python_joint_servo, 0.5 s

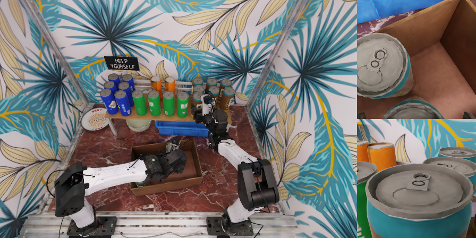R joints 11 93 57 35 -12 -1, 491 -168 283, 92 40 -2, 40 -92 0, 56. L joints -64 100 74 -30 -29 -36, 265 -52 142, 64 -22 -73, -33 -94 0, 82. Camera -98 -59 896, 63 -2 -78, 0 -100 2
right.servo_j([0.200, 1.616, 1.000, 0.610, -0.213, -0.009])
right.gripper.move(0.056)
left.servo_j([-1.116, 1.745, 1.297, -0.531, -0.508, -0.627])
left.gripper.move(0.082)

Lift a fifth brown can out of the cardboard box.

right.servo_j([0.198, 1.622, 0.950, 0.665, -0.218, -0.005])
right.gripper.move(0.044)
left.servo_j([-1.114, 1.746, 1.274, -0.512, -0.498, -0.619])
